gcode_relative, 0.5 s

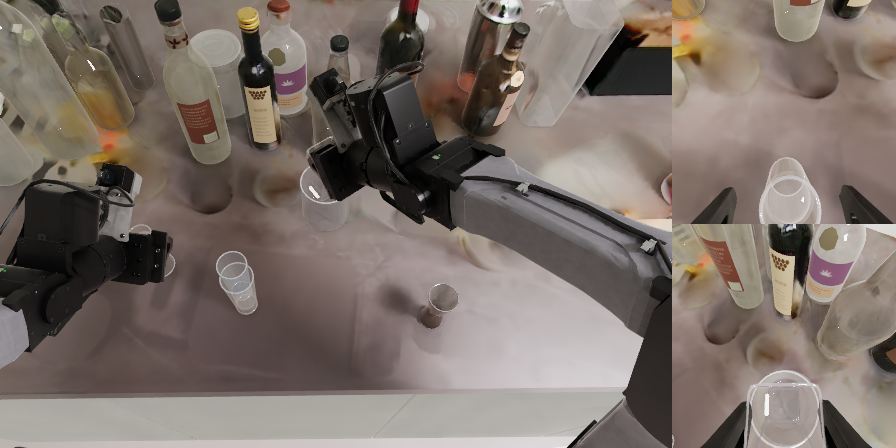R 417 -14 174, 63 44 -64, 58 -81 1, 50. L 324 257 95, 65 -10 -76, -16 -99 0, 75. Camera 3 3 702, 49 -4 -87, -3 -100 3

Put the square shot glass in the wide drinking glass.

T1 G91 G1 X5.2 Y3.4 Z-42.6 A-2.2 B3.3 C-0.1 S6.9
T2 G91 G1 X0.0 Y1.0 Z-0.8 A0.0 B0.0 C0.0 S75.2
